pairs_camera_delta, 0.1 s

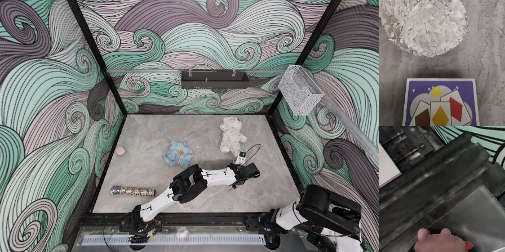R 593 493 715, 39 9 92, 81 45 -39, 39. L 284 251 914, 25 -2 97, 94 25 -23, 55. Camera 881, 0 -64 -76

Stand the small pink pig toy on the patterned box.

R: grip=-5 | L: position x=-4 y=+2 z=+1 rotation rx=+2.1 ry=-1.2 rz=-0.2 grip=-5
